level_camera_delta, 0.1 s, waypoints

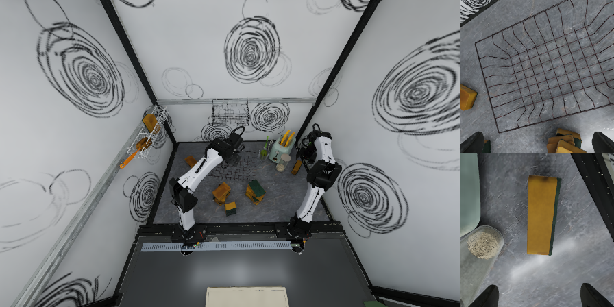R 508 734 543, 0 100 5, 83 2 -55, 69. L -13 618 481, 1 85 53, 87 25 -42, 92. Camera 889, 0 77 64, 100 0 0

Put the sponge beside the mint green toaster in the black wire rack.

R503518498496503501501 L500501500501499500500
